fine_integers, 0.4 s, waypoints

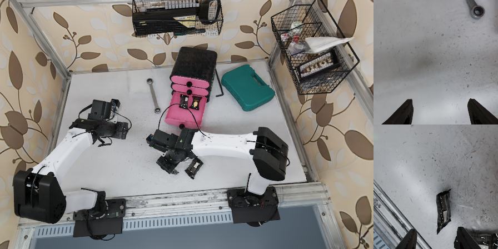R 135 28 115, 12 32 -94, 77 -63 -11, 45. L 295 226 128, 46 -13 -88, -27 -96 0, 64. Camera -193 -37 969, 50 -3 -87, -8 -100 -1
13520,2762,11462,-26139,-12053,-3629,4462,29533,22567,12822,29511,-4013,7575,6435

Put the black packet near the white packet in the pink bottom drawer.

13260,1592,8106,-26171,-12068,-3586,4516,29519,22568,12812,29515,-4022,7558,6466
